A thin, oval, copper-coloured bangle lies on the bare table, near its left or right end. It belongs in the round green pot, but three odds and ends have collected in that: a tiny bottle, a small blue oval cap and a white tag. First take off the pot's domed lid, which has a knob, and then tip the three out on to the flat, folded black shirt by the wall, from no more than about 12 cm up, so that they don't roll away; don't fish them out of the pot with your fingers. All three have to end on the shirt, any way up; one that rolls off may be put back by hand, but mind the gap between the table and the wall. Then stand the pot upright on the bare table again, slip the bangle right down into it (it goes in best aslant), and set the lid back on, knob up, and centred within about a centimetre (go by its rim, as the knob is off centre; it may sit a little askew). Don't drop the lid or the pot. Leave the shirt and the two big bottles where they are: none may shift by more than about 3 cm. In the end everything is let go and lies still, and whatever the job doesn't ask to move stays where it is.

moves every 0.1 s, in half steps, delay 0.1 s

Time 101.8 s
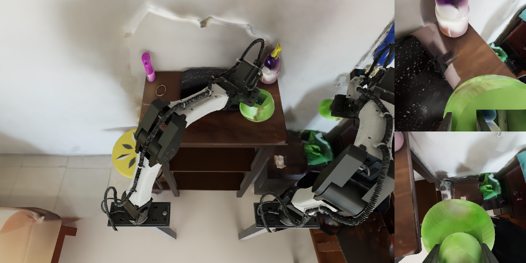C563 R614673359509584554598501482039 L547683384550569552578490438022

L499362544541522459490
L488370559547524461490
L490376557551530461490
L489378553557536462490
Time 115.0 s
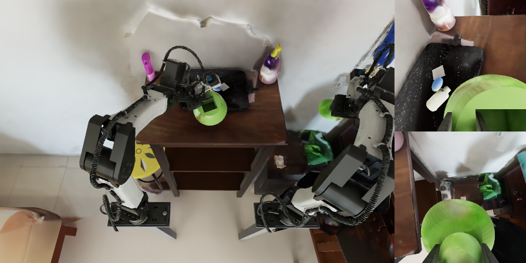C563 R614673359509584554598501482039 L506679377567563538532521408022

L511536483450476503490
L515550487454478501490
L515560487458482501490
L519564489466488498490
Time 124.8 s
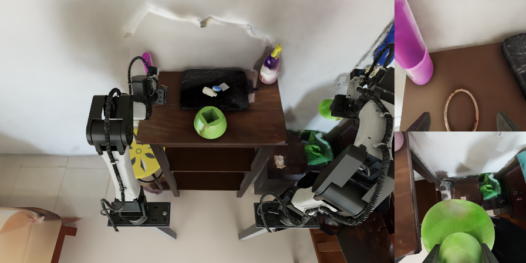C563 R614673359509584554598501482039 L454704410520551584598498478065

L499538510
L499542508
L499538508
L499538508
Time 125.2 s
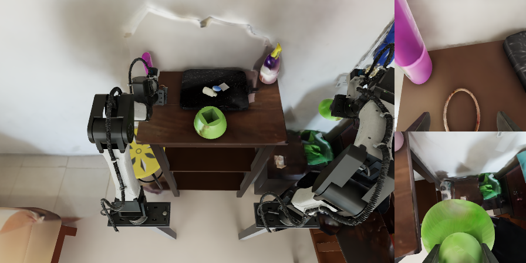C563 R614673359509584554598501482039 L454706410520551584598498478065

L500542506
L498542506
L500538504
L498534504
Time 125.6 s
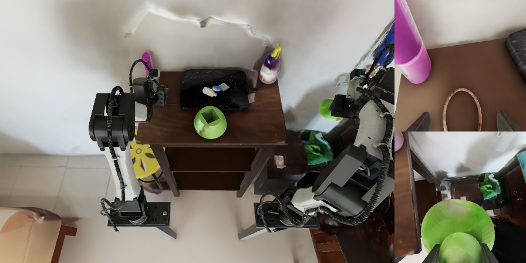C563 R614673359509584554598501482039 L454708410520550584598498478065

L498530504
L498530502
L498532502
L498532502
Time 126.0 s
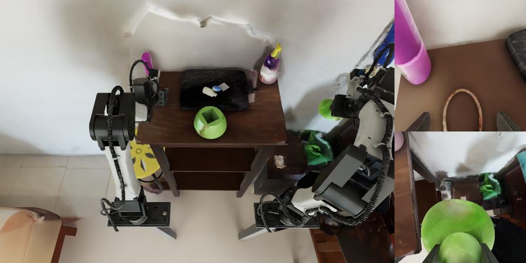C563 R614673359509584554598501482039 L454709411520550584598498478065

L498528500
L498512502
L500508502
L500506500
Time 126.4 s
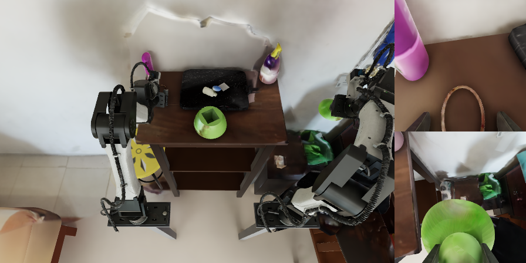C563 R614673359509584554598501482039 L454711411520550584598498478065

L500506500
L500506500
L500506500
L500506498
L500506496
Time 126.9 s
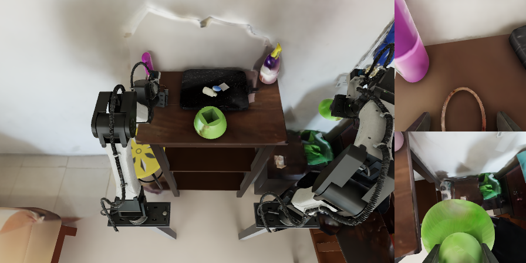C563 R614673359509584554598501482039 L454711411520550585598499478065

L500506496
L500506496
L500506496
L500506496498498500495
L500506496498498500495
L500506496498500500494
L502506496498500500494
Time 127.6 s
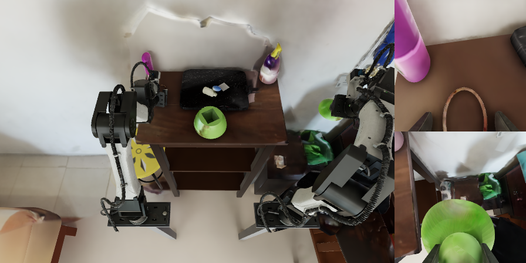C563 R614673359509584554598501482039 L454711411519550585598499479060

L502506496498500500494
L504506496498500500494
L504506494498502500494
L502506496498502500494
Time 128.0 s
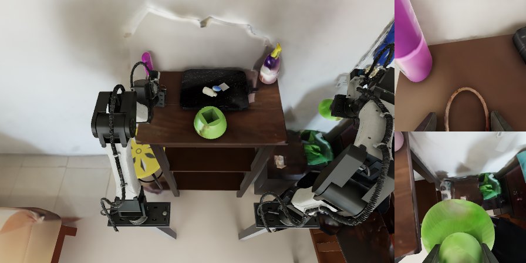C563 R614673359509584554598501482039 L453711412518550585598499480051

L502504496498502500494
L504506494498502500494
L504506494498502500494
L502504496498502500494
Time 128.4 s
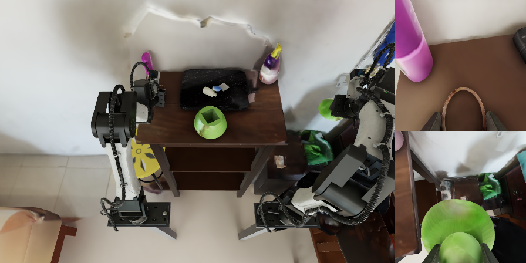C563 R614673359509584554598501482039 L453711412518550585598499480043

L502504496498502500494
L502504496498502500495
L502504496498502500495
L502494496498502500507
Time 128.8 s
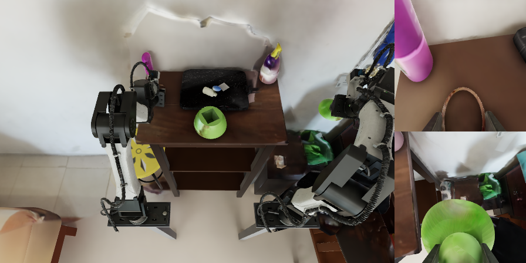C563 R614673359509584554598501482039 L453711412518550585598499480043

L502482496
L509444491494502500500
L517406485490502501500
L536372470482502505500
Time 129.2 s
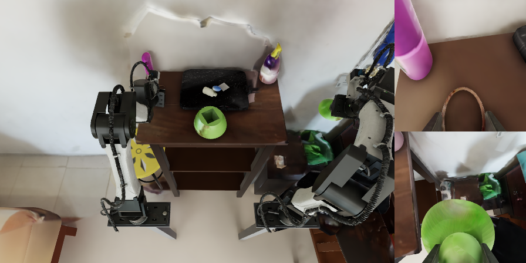C563 R614673359509584554598501482039 L453711409518556581598498480043

L556342468479504509500
L545356487491502507500
L543362479487498509500
L541380461477494513500
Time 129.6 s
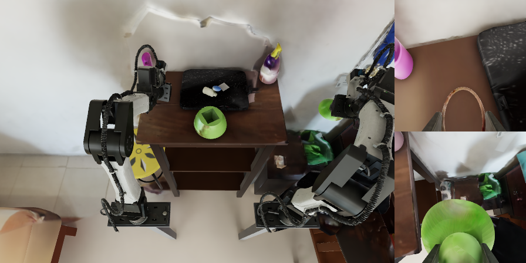C563 R614673359509584554598501482039 L464695403523566572596496473043

L545392449471494516500
L556386447477496515500
L548394447479494515500
L542416445479492515500
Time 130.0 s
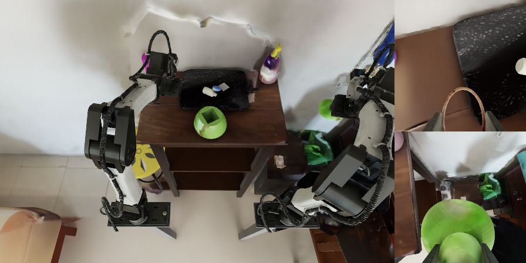C563 R614673359509584554598501482039 L475686395520581555596496471043

L544428443479492515500
L546438445479494515500
L548452447477494515500
L549466449477494515500
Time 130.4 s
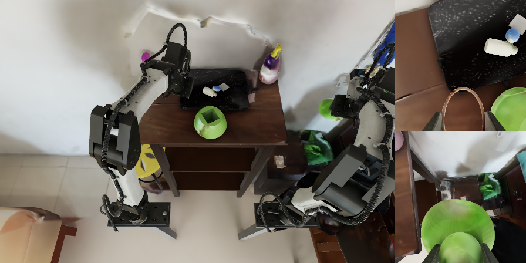C563 R614673359509584554598501482039 L485679385517589542595497469043

L547480449475492514500
L548484445473494516500
L549476449475494514500
L547474453479494515500
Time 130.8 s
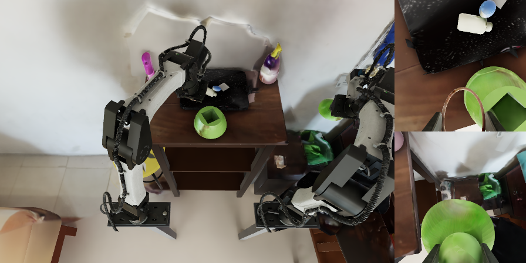C563 R614673359509584554598501482039 L496679376512596524595496468043

L528474466487494511500
L520478469489494511500
L516478475491494509500
L521476481493494508500
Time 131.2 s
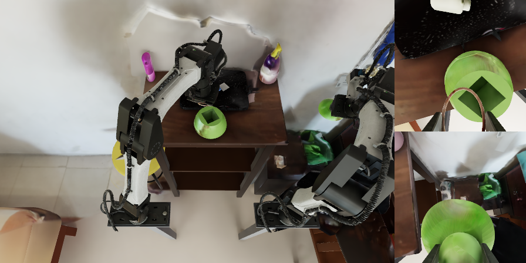C563 R614673359509584554598501482039 L502679370507599513595497469043

L523478483496496506500
L519478485498498504500
L515478491500498504500
L514478493500498502500
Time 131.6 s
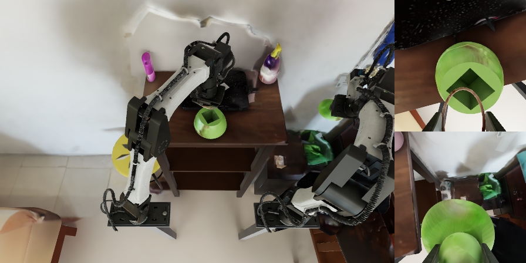C563 R614673359509584554598501482039 L505679366504600508595499469043

L516478495
L516480495502498502500
L516480495500498502500
L514478499
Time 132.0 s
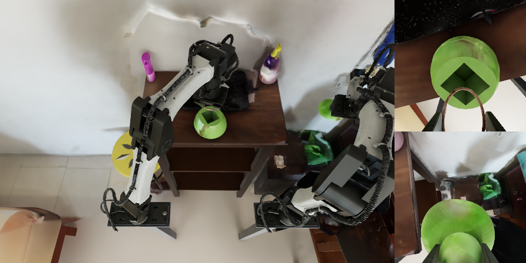C563 R614673359509584554598501482039 L507678365502600505595500469043

L506480500
L502480500
L504480504506500496500
L506480506508500497500
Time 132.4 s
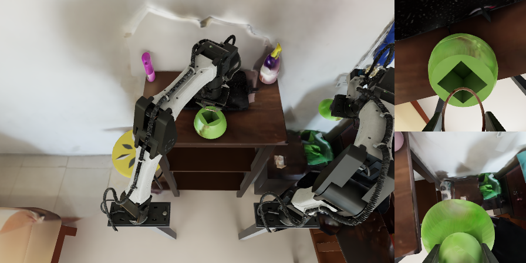C563 R614673359509584554598501482039 L508679364501600503595500470043

L506480506508500497500
L506480506508500497500
L506480506508500497500
L504482506506500496500
L502486504506500498500
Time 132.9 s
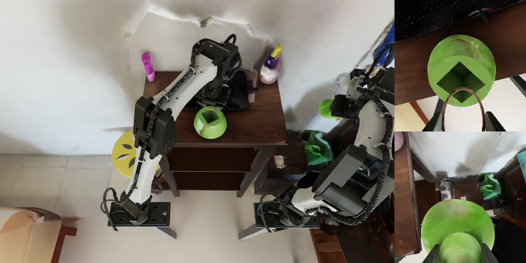C563 R614673359509584554598501482039 L508678364502600504595500469043

L500490502
L500492502
L500492502
L498492502
L498492502
L498492502
L498494502
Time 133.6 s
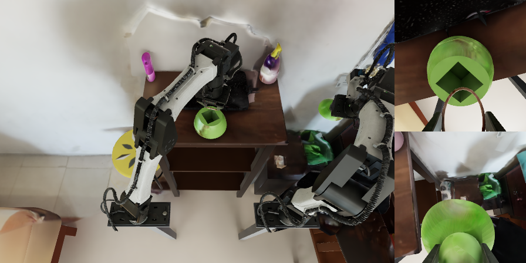C563 R614673359509584554598501482039 L509677364502600505595499469043

hold
hold
L500504502
L500504502
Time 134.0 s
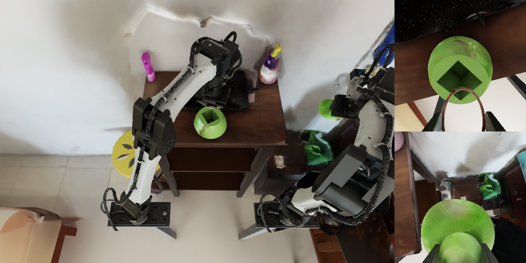C563 R614673359509584554598501482039 L508676364503600506595499469043

L498506502
L498506502
L498504500
L498506500
L498504500
L496528504494500504500
L494546506488500503500
L496548506488500503500
L500554506488500503500
L501562508486500503500
L502562506486500503500
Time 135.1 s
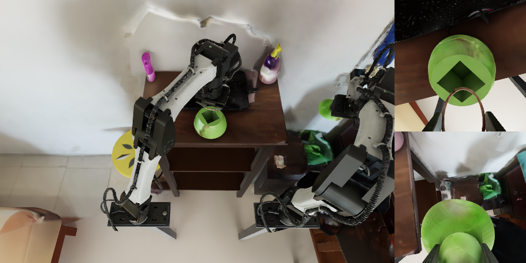C563 R614673359509584554598501482039 L508679364501600504595500470043

L502564506486502503500
L502560504486502501500
L502556504488502501500
L504550504488502501500
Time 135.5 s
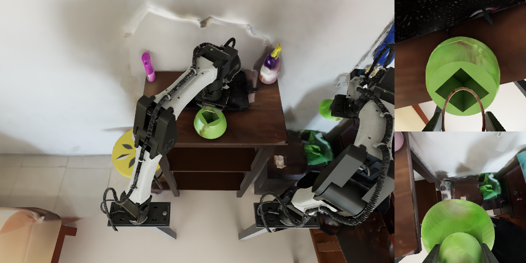C563 R614673359509584554598501482039 L508683365500600503595501470043

L504550502488502501500
L504552502486502501500
L502554500486502501500
L502556500486502501500
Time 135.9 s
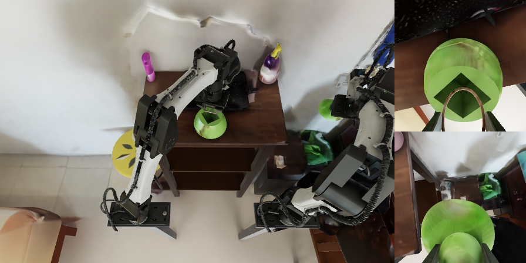C563 R614673359509584554598501482039 L508685365500600503595501470043

L502550500486502501500
L502542502488502501500
L502538500488502501500
L502534500488502499500
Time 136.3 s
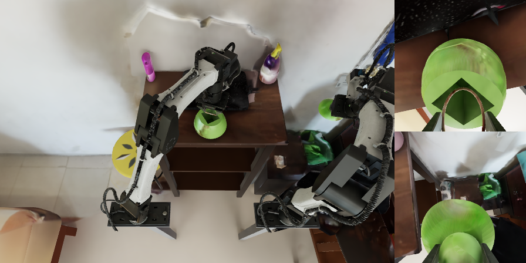C563 R614673359509584554598501482039 L508687365499600501595501470043

L502534500488502499500
L502534500490502499500
L504528500490500499500
L504516498494500498500
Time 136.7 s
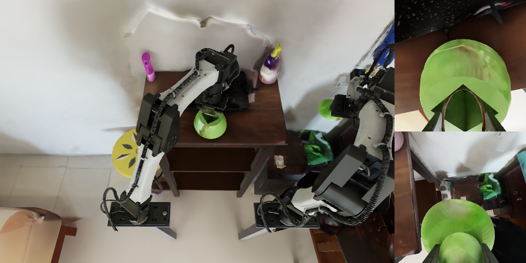C563 R614673359509584554598501482039 L508691366498600498595501470043

L504506498
L504500498
hold
hold
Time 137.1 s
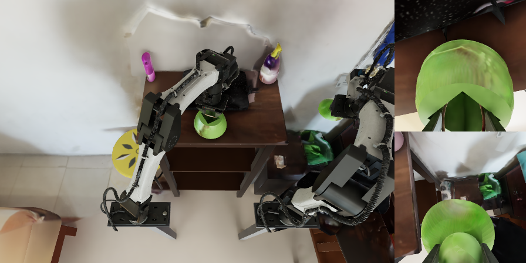C563 R614673359509584554598501482039 L508691365499600497595500470043

hold
L502500498500500500514
L502500500500500500508
hold
L504500498
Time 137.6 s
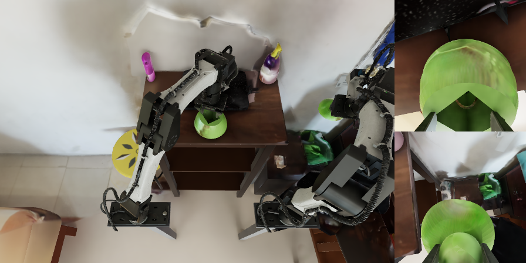C563 R614673359509584554598501482039 L507691366499600496596499470051

hold
hold
hold
L502488500
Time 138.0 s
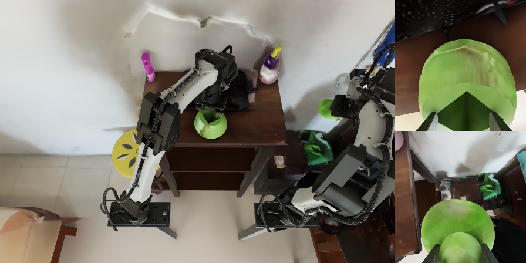C563 R614673359509584554598501482039 L507691366500600496595499470051

L502478500504500500500
R470502502498498500490 L502458500506500498500
R440504502498494500490 L496438500506500498500
R416506501496492500490 L490422501508500499500
R432502496 L484432495
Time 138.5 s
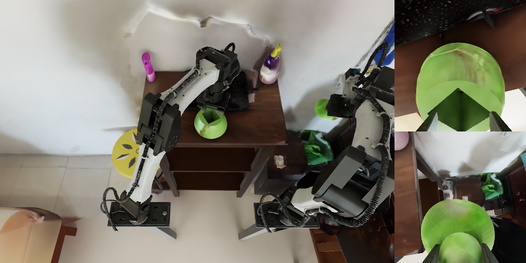C563 R607674360506585553599501486039 L510686367503600501595498469051

R440500494496500498490 L457444485506498504500
R436506494492500497490 L433450478508498503500
R420512491490498499490 L415442474514496501500
R439510490492500499490 L433432490520498495500
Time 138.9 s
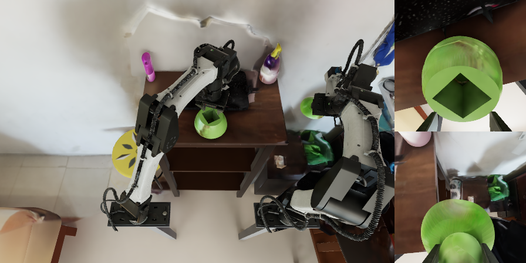C563 R594673362503585553600501493039 L505684362501600498595499469051

R443510484492502499490 L429430505529498492500
R439510484490502497490 L421446507530498494500
R423512485488500497490 L406458500528498496500
R441510486490502499490 L423460507526498498500
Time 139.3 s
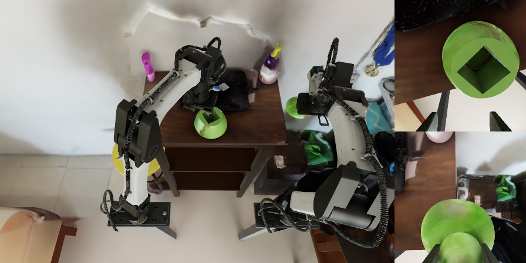C563 R582674362500586551600501498039 L495679360505600505595497470051

R447512485490504497490 L427454511530500496500
R443512484490504497490 L425456509532500496500
R427512487490500495490 L410460500532500496500
R445510486492502497490 L424458505530498498500
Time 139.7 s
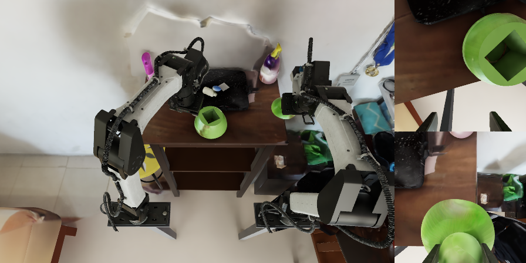C563 R570674362498587549600501502039 L485677358508599513596496471051

R450510491492504495490 L427456507530500498500
R446512493490504495490 L425460507530500498500
R430512495490500495490 L412464498530500498500
R448510499490502495490 L428462501528498498500
